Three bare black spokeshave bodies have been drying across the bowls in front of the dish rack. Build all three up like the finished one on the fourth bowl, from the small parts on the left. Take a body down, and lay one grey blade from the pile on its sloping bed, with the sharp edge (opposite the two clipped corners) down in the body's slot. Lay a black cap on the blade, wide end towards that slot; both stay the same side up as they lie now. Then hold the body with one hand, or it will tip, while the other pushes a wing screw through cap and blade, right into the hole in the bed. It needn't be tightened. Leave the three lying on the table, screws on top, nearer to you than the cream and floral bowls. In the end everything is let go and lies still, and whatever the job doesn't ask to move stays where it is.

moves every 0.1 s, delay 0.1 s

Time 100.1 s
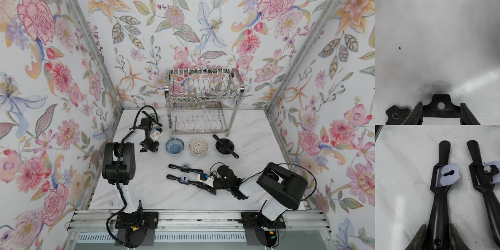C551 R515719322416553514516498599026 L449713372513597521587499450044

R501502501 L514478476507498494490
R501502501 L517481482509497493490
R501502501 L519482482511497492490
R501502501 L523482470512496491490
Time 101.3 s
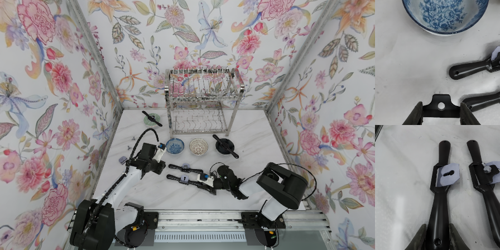C551 R515719322416553514516498599026 L466705343528586542589493455044

R501502501 L519485489513492493490
R501502501 L519484494513490493490
R501502501 L521485494514488492490
R501502501 L528487487515489492490
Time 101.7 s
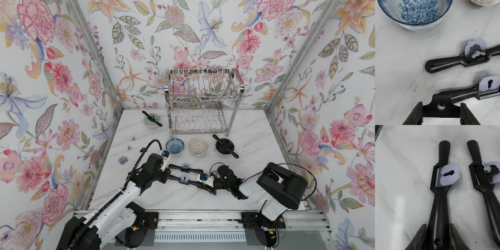C551 R515719322416553514516498599026 L474704334533580550589492455044

R501502501 L519485494513488492490
R501502501 L519484500514486492490
R501502501 L523486500514484491490
R501502501 L532489493515486490490
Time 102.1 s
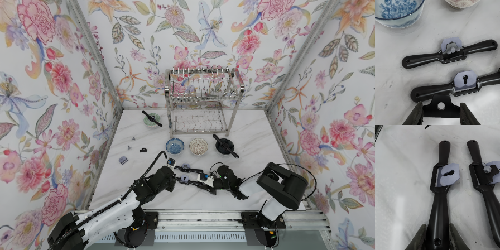C551 R515719322416553514516498599026 L484704326535574557589491456044

R501502501 L521487501513486491490
R501502501 L517491508513485491490
R501502501 L516493511512485490490
R501502501 L521494506512489490490
